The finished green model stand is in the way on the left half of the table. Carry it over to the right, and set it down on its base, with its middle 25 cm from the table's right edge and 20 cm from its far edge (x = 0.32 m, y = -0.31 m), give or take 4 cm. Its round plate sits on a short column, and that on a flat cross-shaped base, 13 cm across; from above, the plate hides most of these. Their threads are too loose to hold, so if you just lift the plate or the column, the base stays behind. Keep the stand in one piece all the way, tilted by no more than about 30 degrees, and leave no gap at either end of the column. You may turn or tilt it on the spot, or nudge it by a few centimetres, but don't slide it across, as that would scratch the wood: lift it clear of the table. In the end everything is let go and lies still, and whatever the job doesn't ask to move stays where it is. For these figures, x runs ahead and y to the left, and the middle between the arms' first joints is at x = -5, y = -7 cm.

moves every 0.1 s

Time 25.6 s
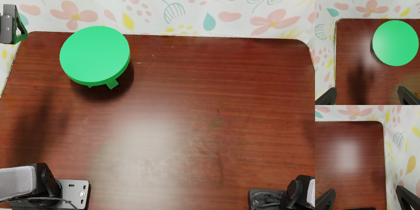C565 R595591326504588547600499494092 L416592334503589546600500494092

R490504500503498500467 L505505507500502499474
R480509500505495500467 L511510514499505497474
R468512499508494500484 L514514520499507496486
R462508500512494499500 L518515523500508495500
R466504503513497500500 L518512522501508494500
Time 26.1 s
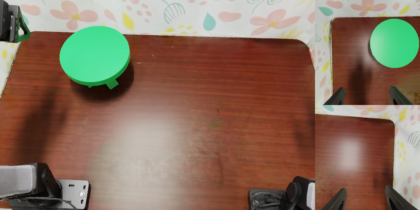C565 R586598324499588548600500503060 L418596337505590543600499491067

R468504506514499500500 L519509520502509494500
R468506508513500500500 L519508520502509494500
R465509507513499501500 L520510520502510494500
R477502508511502501500 L516508516502508495500
R478501509512503501500 L516507515501508495500
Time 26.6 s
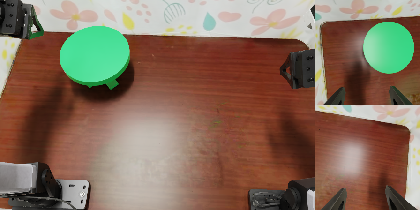C565 R570605323494584554599499513060 L422601343512590542599494485067

R474501509513502502500 L517507515501509494500
R465507506513500502500 L519509517501510494500
R476501507511502502500 L516506514502509495500
R476500509512503503500 L516506513502509495500
R473501510513503503500 L516507513502509494500
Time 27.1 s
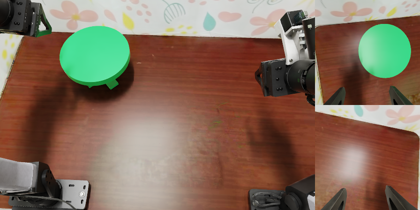C565 R557611323491579561598497518060 L426604348518589541597490478067

R465507507513500503500 L518509515501510494500
R474501508511502504500 L516508512500508494500
R475499510512503504500 L517507512500509494500
R471501511512503505500 L517506512501509494500
R462509509512500504500 L518507513501510494500
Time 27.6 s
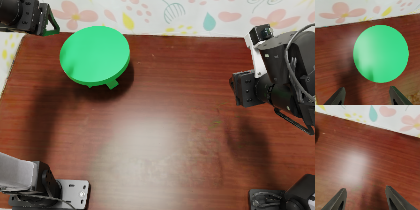C565 R545616323487574566597497523060 L428608351524589538595486473067

R473506509509502504500 L516504511502509494500
R473504511510502505500 L516504511502509494500
R469502511512502506500 L516505511502509494500
R461508509512499505500 L517507512501510493500
R470505508510500504500 L516506510501509494500
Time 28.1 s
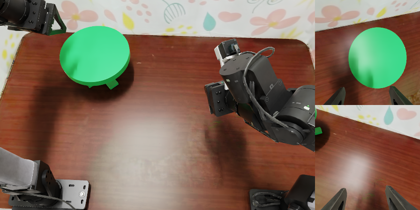C565 R531624323481569570595496530060 L431611355530588536593482467067

R470503510510501506500 L516505510501509494500
R467502511511501507500 L517504510502509494500
R460508509511499507500 L517505512502510493500
R469505507510500506500 L516503510502509494500
R469502508511500507500 L516504510501510493500
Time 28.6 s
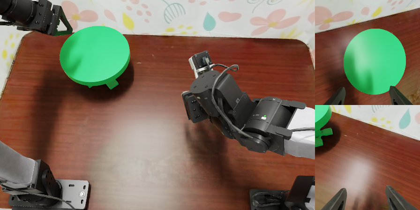C565 R519630324476565573594495534060 L433615358535588533590478462067

R465501509512500508500 L516503510502510493500
R459507509512498508500 L517503512502511492500
R469505507509499506500 L515499511503509493500
R469502508510498507500 L515498511503510493500
R464501509512498508500 L515498511503510493500
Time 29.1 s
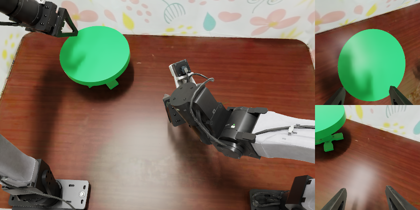C565 R506636325469557576592498539060 L436619360542586528585473455067

R458507508513496507500 L515500512503511492500
R468505505510497506500 L514500509502509493500
R468502506511496507500 L514500508502510492500
R465500508513496509500 L514500509502511491500
R458508508513494509500 L514502510502512491500
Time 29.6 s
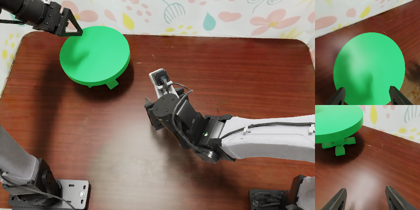C565 R493644327462549578589497545060 L439622363548584524580469448067

R467503506511495507500 L512501507501510492500
R465498508512494510500 L512502504501511491500
R461493510514493513500 L512501503501511490500
R458497509513491513500 L512502503500512490500
R459495507512491512500 L511502502499511490500
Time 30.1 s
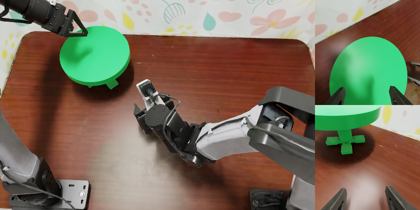C565 R485655329455542579586495551060 L441626367555581519572466439067

R461486507512491514500 L509501499498510490500
R464482507512491514500 L507500496497509490500
R470484506511492513500 L506499495497508491500
R475486505509493511500 L506499494497507491500
R478486506508494510500 L507498494497506492500
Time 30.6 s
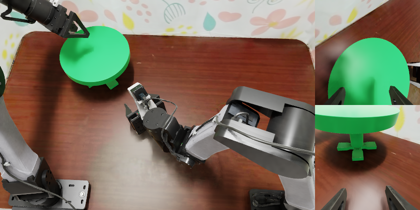C565 R477657330446531578581497558060 L442629368560579514564463433067

R480485506507495509500 L506497494497505492500
R482487506507495509500 L506497494497505492500
R483490506507495509500 L505498494496505491500
R485492507507495509500 L505499494496505491500
R488490507506496508500 L505498494496504492500
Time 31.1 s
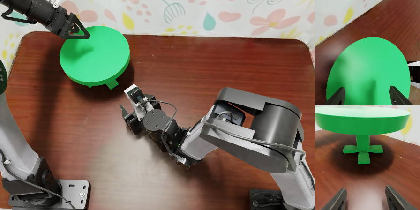C565 R473658330441526576579498562060 L443630368562577512560462430067

R490486507505497507500 L505496493496503493500
R491483506505498507500 L505494494496502493500
R491485505504499506500 L505493494496501493500
R492487505504499505500 L505495494496501494500
R492488505504499505500 L504496494496501495500
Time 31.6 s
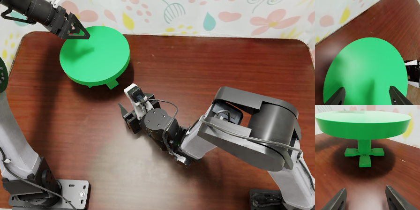C565 R472656331438522576577499563060 L443629367565575509557459429067

R494490504503499504500 L503497495497500496500
R497495503 L502498497
R499498501 L501499498
hold
hold
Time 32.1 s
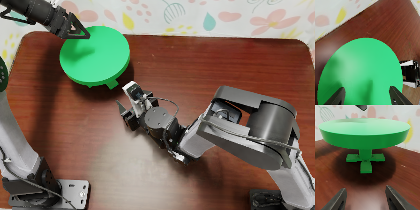C565 R471654332437518576577500564060 L444629366568573507556455430067

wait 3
R497502503 L498508500
R495503506 L497515500500499501500
R492505510500500500500 L497520501
R492507513500500500500 L496520504
R490510516501500500500 L494519510504499501500
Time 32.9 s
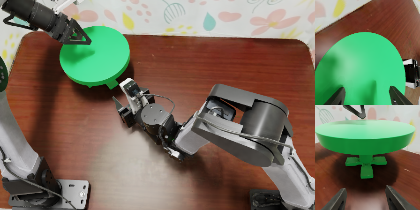C565 R468654335437516576577501564060 L444633365568573505556453432067

R488510517501499500500 L491521512504499501500
R486509518 L490523512503499501500
R485507518501499501500 L490525511
R484506518 L491522510
R486509516 L493519508
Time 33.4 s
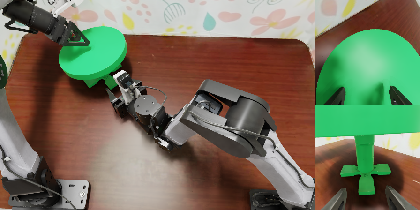C565 R461656344436511576577502564060 L441637368569572508557454432067

R491509511498499497500 L494516506
R493511509498499496500 L492517509501501503500
R494513507497499495500 L490518510500501504500
R494514506497499495500 L489519510500501504500
R496514505497499495500 L489518508499500505500
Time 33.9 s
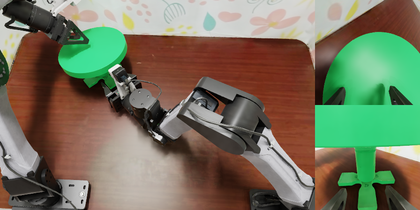C565 R458655348436510576577502564060 L440638370570571509555454430066

R497514504497499495500 L489518506499500505500
R498513504497500495500 L489519506498500505500
R498513503497500495500 L488520506498500505500
R499513502497500495500 L490519505498500505500
R500513501497500495500 L492518502497500505500
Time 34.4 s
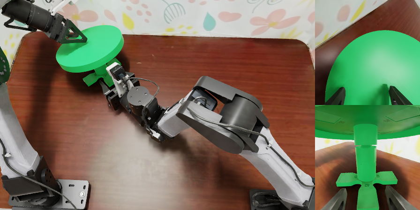C565 R456655349436510576576502565060 L438639373570571510555455430066

R501513500497500495500 L493517500497501504500
R502513500497500496500 L494516500497501504500
R502512500497500496500 L494516499497500504500
R501512500498500496500 L495515498496500504500
R501510500498500497500 L496515497496500504500
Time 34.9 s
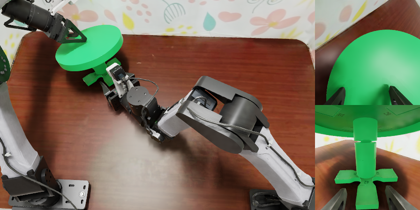C565 R457657349436512576576501565060 L438640374570571511555456429066

R501508500 L496514497496500504500
R501503500 L497513496496500504500
L498512496496500503500
L498511495496500503500
L499510495495500502500
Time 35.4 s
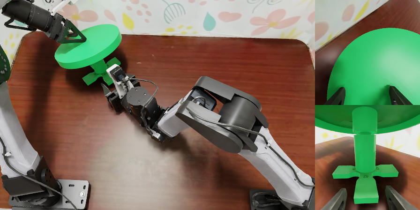C565 R457659349436514576576501565060 L437641374569571511556457429066

L499510495495500502500
L499510495495500502500
L499510494495500502500
L499510494495500502500
L499510494495500502500
L499510494495500502500
L499510494495500502500
L499510494495500502500
R500499500500500500460 L499510494495500502500
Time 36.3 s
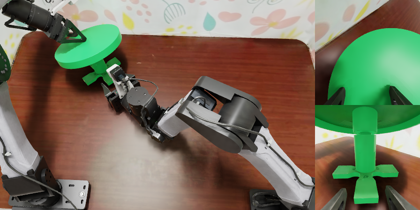C565 R457659349436514576576501565050 L437641375569571511556457429066

R500499500500500500460 L499510494495500502500
R500499500500500500477 L499509494495500502500
R500499500500500500485 L499510493495500502500
R500499500500500500485 L499510493495500502500
R500499500500500500485 L499510493495500502500
L499497494497499501500
R500498500 L499485495498498499500
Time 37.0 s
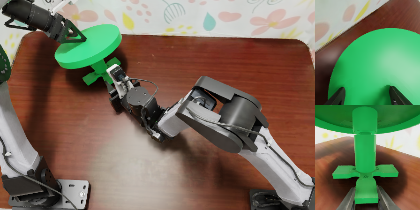C565 R457659349436514576576501565032 L437641375569572511556457429066

R500495500501500501490 L501470494499497498500
R500492500503500502490 L503456493501496496500
R500490500503500502490 L505450494502496495500
R500485500505500504490 L509440493505496493500
R500481500506500505490 L512432493508496493500
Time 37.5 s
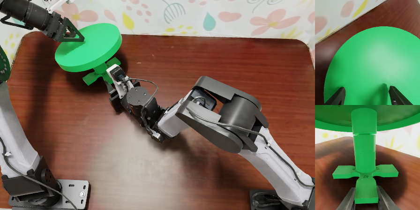C565 R457659349436514576576501565032 L436639372568573508557454433066

R500478500507500506490 L514428493511496492500
R500476500508500507490 L515427494512496492500
R500474500508500507490 L516431495513497491500
R500472500508500508490 L516438495512497491500
R500470500509500509490 L516443495511498491500
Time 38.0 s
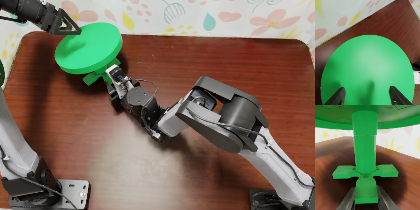C565 R457659349436514575576498565032 L437628370569571513560454434066

R500469500509500510490 L516447495510498491500
R500468500509500510490 L516449494510499492500
R499467500509500511490 L515449494510499492500
R499466500509500511490 L516449493511499492500
R499466500509500512490 L516449493511499492500
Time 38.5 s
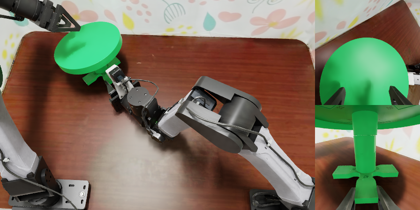C565 R457658349436513576576497565032 L438624369569571515560454435066

R500467500508500511490 L516451494511500492500
R500468500508500511490 L515455496510500492500
R500469500508500511490 L515459496510500492500
R500469501508500511490 L515459496510501493500
R500469501508501511490 L514459496510501493500
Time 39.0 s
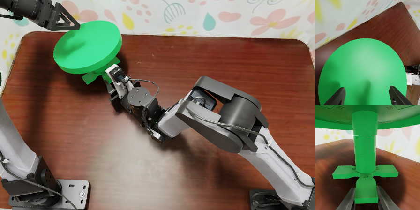C565 R457657349435511576576498565032 L438623369570570516561454435066

R500471501507501510490 L514459496510501493500
R500475500506501509490 L513462496510501494500
R500479500505500507490 L511469497508501495500
R500483500504500505490 L507479499506501496500
R500488500502500504490 L503492501503500498500
